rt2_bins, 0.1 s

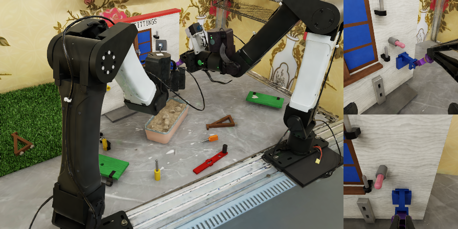R 426 -171 172, 96 19 -20, 20 -98 0, 8. L 363 -61 168, 85 -51 -12, -52 -85 0, 92. Camera -355 291 545, 73 -39 -56, -47 -88 0

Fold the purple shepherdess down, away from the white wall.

0 128 128 130 128 127 128 235 128 128 128 128 128 128 0
